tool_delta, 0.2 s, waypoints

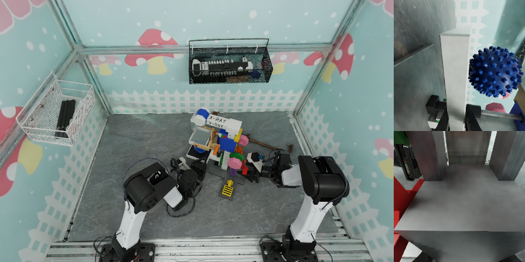R 214 838 467, -89 29 36, 38 0 93, 58. L 36 815 489, 41 16 90, 8 -99 15, 19. Camera 892, 0 77 63, 100 0 0

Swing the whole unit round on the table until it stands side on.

R503490509506500498459 L506494483501506499488
